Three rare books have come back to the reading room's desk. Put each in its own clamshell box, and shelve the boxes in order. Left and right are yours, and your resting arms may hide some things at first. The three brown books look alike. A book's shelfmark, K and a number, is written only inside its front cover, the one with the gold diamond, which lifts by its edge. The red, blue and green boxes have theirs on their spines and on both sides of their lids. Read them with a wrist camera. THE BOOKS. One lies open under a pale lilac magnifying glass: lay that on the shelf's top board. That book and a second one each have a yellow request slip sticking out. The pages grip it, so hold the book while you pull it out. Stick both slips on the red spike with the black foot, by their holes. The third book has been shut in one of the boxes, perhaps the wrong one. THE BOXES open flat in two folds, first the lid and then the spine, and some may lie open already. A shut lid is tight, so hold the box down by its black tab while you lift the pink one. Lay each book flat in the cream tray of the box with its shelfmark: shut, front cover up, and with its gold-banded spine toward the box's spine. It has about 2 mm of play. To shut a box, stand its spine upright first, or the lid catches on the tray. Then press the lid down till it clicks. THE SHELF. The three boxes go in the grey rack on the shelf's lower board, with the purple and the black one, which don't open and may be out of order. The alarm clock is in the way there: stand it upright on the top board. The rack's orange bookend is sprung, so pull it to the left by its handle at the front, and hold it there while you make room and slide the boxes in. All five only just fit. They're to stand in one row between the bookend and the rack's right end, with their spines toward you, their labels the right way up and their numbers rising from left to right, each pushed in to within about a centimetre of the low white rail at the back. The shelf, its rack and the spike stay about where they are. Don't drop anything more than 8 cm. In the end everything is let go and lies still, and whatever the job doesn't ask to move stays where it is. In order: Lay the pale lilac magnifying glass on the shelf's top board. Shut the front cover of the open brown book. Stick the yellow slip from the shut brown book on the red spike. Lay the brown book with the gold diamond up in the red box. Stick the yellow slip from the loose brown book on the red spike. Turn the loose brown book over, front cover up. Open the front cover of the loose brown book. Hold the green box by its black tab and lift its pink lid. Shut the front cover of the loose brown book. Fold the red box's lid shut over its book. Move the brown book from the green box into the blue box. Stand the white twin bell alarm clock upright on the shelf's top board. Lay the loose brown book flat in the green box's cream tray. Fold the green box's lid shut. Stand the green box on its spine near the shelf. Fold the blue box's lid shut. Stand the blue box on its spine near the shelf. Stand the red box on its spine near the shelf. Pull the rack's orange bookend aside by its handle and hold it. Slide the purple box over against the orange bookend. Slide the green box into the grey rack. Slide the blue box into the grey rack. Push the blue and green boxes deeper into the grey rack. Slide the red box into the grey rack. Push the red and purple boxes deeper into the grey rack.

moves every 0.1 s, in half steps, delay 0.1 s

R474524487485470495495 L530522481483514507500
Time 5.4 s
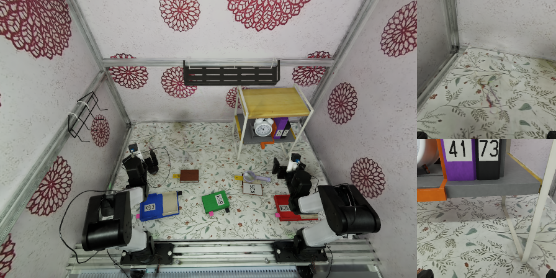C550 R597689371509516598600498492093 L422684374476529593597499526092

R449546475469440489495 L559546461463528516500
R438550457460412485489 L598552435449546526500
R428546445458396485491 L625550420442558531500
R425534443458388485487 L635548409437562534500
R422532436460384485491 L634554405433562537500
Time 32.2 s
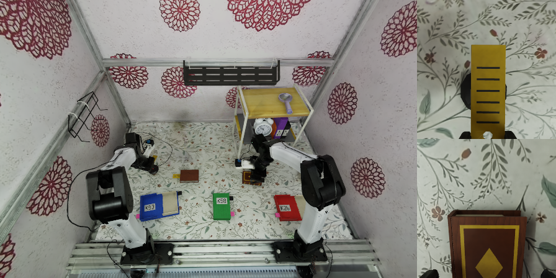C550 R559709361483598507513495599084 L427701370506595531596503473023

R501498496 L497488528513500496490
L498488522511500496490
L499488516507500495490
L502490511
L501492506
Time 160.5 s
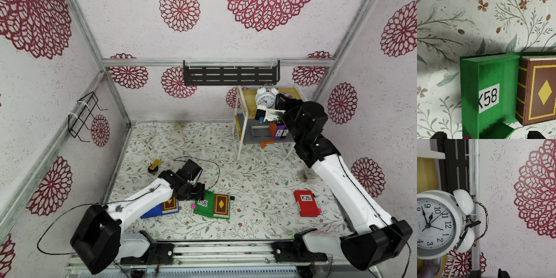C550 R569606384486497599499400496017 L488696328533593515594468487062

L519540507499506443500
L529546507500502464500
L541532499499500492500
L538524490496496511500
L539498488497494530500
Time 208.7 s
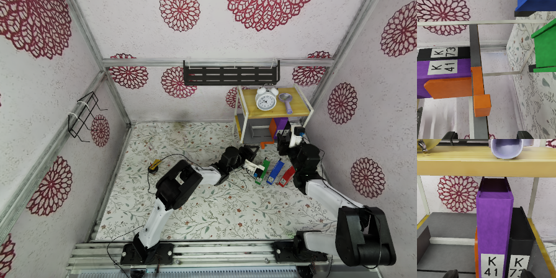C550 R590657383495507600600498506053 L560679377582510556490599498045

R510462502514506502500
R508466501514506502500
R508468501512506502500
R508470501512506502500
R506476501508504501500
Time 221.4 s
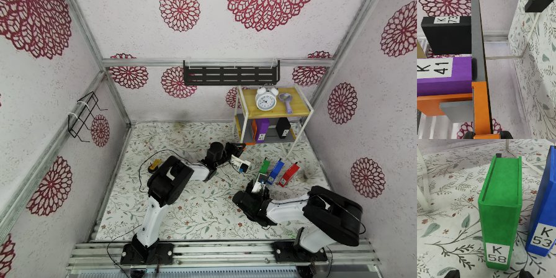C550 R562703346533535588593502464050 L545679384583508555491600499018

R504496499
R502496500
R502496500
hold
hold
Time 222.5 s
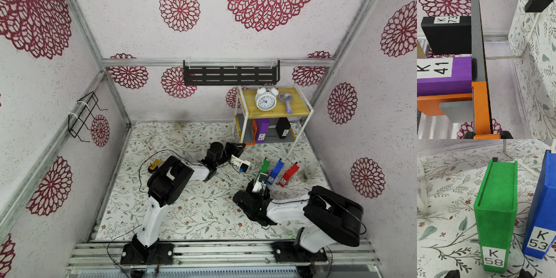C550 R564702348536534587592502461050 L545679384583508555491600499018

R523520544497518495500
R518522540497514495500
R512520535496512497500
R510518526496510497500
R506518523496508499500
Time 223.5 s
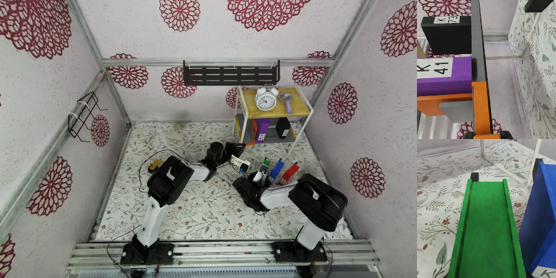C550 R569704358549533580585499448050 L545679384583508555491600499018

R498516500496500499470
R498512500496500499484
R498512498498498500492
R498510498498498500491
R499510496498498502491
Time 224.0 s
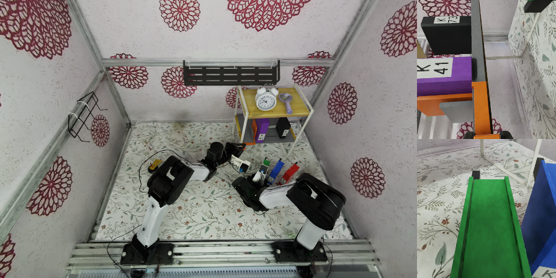C550 R569705358550533580585498447030 L545679384583508555491600499018

R499510496
R499510496
R491494484499492506490
R481478470504486511490
R478464460504480511490
R473448453506476511490
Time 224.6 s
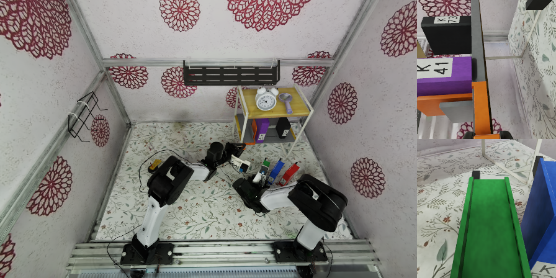C550 R568705356547534582587499451030 L545679384583508555491600499018

R483418469507480507490
R495394483506484501490
R509364495503488496490
R516348501501488492490
R507330509501484492490
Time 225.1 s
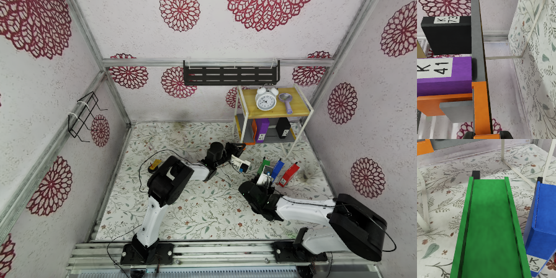C550 R565690350533537587593504463030 L545679384583508555491600499018

R502322512501480492490
R510336522504458490490
R523348530506436489490
R559400536511426486490
R569438538517416483490
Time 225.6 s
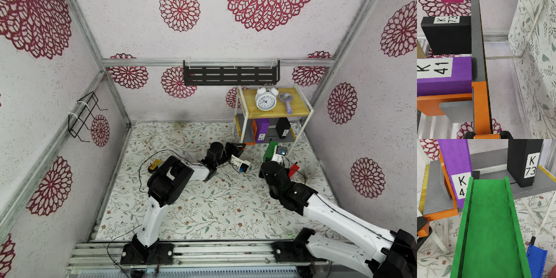C550 R575662356516539591598503482030 L545679384583508555491600499018

R556468542517428485490
R533478544516440487490
R492454549519456493490
R479432553525472496490
R477416543531482497490
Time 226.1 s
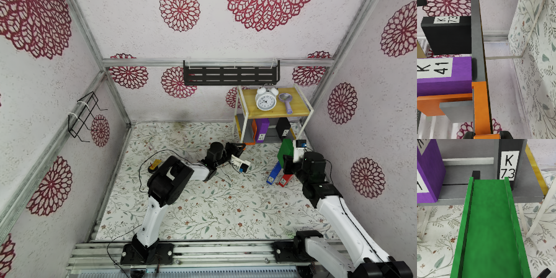C550 R591670362500548588600499501030 L545679384583508555491600499018

R484398534537490498490
R490392525539494498490
R492398521539496498490
R493402519536496500490
R493404519535496500490
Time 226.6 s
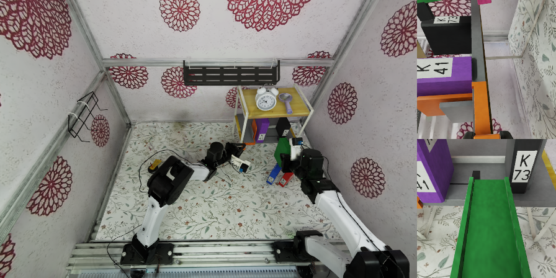C550 R589670365496547588600499505030 L545679384583508555491600499018

R493410517533496499490
R496428513527496498490
R497458508518498499490
R499486504506500501490
hold
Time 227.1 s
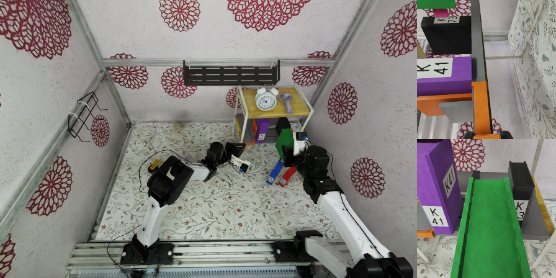C550 R588658367494534594600498507030 L545679384583508555491600499018

R500508500
R500508500
R500508500
R500508500
R500508500
R502506500
R502506500
R502506500
R502504498
R502504498
R502504498
R502504498
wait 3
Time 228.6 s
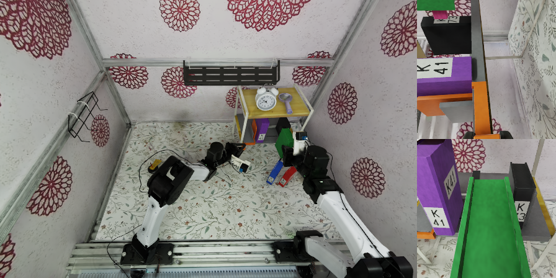C550 R588659367494534594600498507030 L545679384583508555491600499018

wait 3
R502484500502500498490
R504470503504500499490
R503470507
R502474511506500499490
R502486514
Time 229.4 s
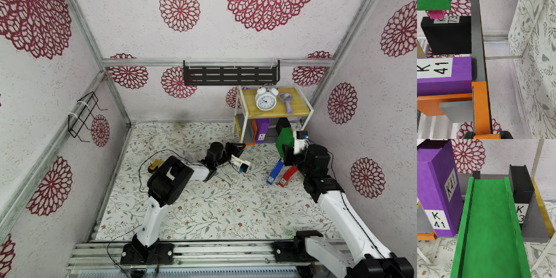C550 R588657367494534594600498507030 L545679384583508555491600499018

R501494520
R499490528
R500482536508500499490
R499476540510500500490
R499472542512500500490
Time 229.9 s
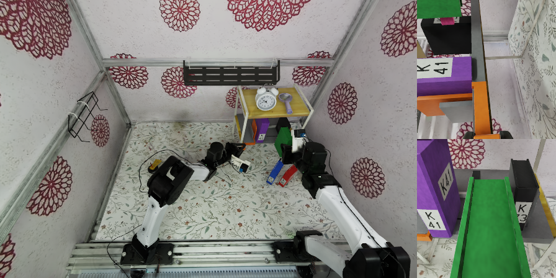C550 R588660371494538592600498507030 L545679384583508555491600499018

R499472542512500500490
R499472544512500500490
R499472544512500500490
R499474544510500500490
R499474542510500500490
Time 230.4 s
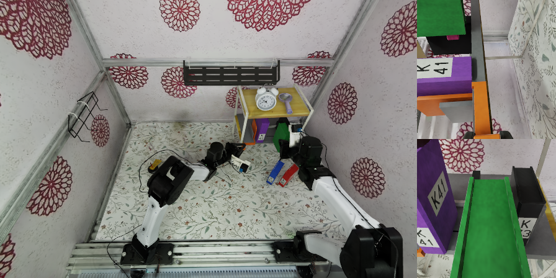C550 R588660378494537593600498507030 L545679384583508555491600499018

R499474542510500500490
R496478548510502500490
R495482554510504500490
R494486558510506500490
R496486560508510499490
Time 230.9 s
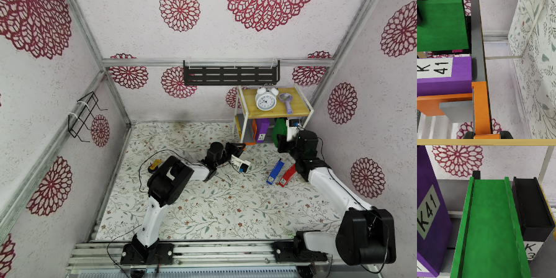C550 R588661386495538592600498506030 L545679384583508555491600499018

R495486554510508500490
R496488550510508500490
R500498535508508499490
R500502524508506499490
R500500514506504499490
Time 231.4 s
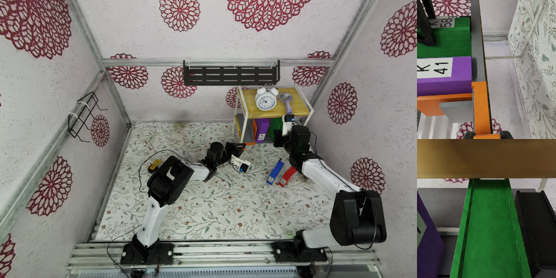C550 R587663394498536593600498503030 L545679384583508555491600499018

R501500508
R501500506
R499500506
R499500506
R499500506
hold
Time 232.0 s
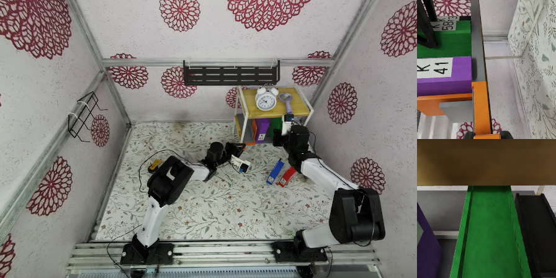C550 R587663395499535594600498502030 L545679384583508555491600499018

hold
hold
hold
hold
R500504498
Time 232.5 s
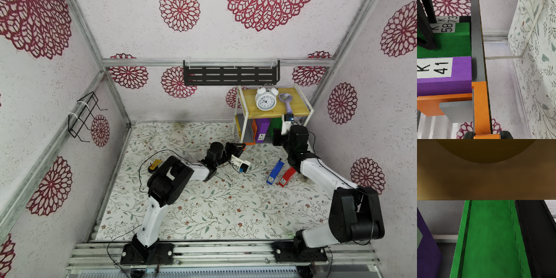C550 R587662396500533594600497501030 L545679384583508555491600499018

R500504498
R500504498
R500504498
R500504498
R500504498
R500504498
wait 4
R500504500
R500508500
R500508500
R500508500
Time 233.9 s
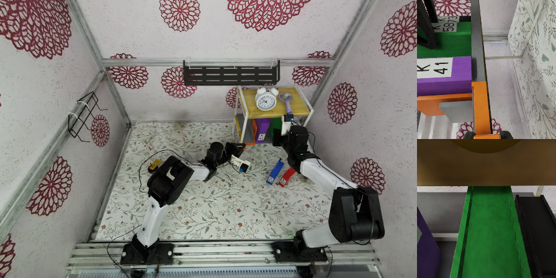C550 R587663395500534594600497501030 L545679384583508555491600499018

R500508500498500500514
R500510500498500500514
R500514474496500501510
R503522448492500501500
R505528422488502500500
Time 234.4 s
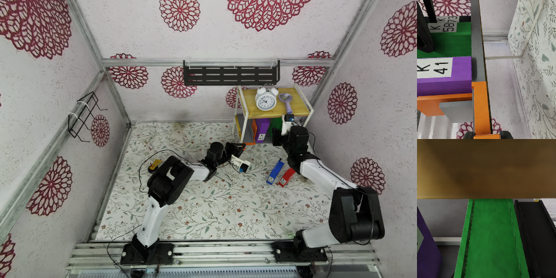C550 R587663395500532595600498501042 L545679384583508555491600499018

R507518410490504500500
R510498418490510500500
R514488429489518502500
R511520411489532504500
R510564382489544506500
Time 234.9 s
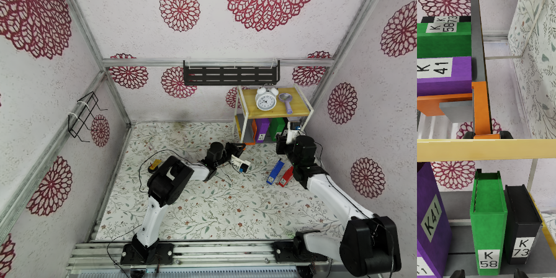C550 R587657380503528596600500497042 L545679384583508555491600499018

R507610353485552506507
R516624346485560506507
R519612349493562507506
R523602352499564508500
R509610388502560511500
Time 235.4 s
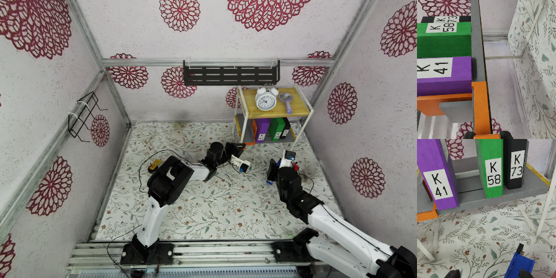C550 R577674350519531593597509477051 L545679384583508555491600499018

R499622423506556511500
R505628481502550500500
R513624520499540492500
R534582536500536490500
R544544538500532490500
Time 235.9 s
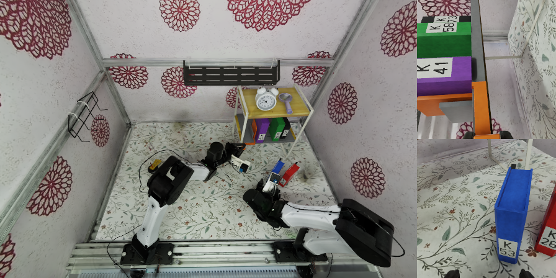C550 R572701346540536584589506456051 L545679384583508555491600499018

R534510524502524490500
R522496514502514490500
R516494501500508488500
R517498495496506485500
R517500493494506485500
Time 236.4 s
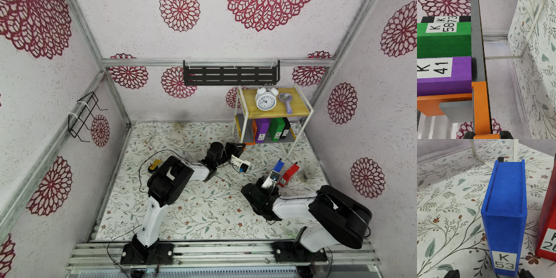C550 R575702350546535582585509449051 L545679384583508555491600499018

R517500493494506485500
R517502493494504485500
R514504492494502487500
R511506494495502491500
R507506495495500493500
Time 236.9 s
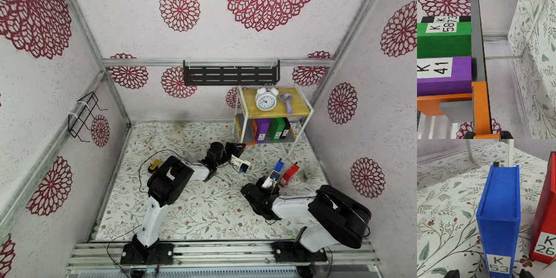C550 R576702349549533581584506447051 L545679384583508555491600499018

R503504496
hold
hold
hold
hold
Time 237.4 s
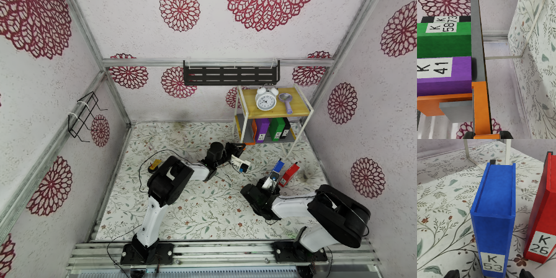C550 R577702349550534580584502446051 L545679384583508555491600499018

R507504519500502500500
R516510537498506500500
R527516545496510497500
R525516547496510499500
R511512540498508502500
R506510536499508504500
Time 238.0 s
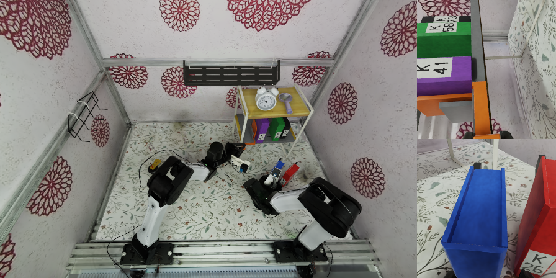C550 R583705354558533574579496439051 L545679384583508555491600499018

R498508524499502506500
R496506513501500506500
R493504507501498506500
R493506507501498506500
R493506507501498506469
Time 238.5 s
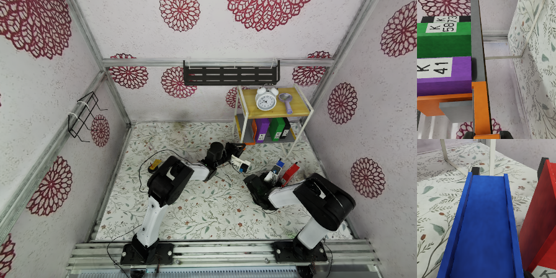C550 R585706357561533572577495437051 L545679384583508555491600499018

R493506507501498506470
R493504505501498506484
R493504505499498506491
R493504503499498506491
R493504503499498506491
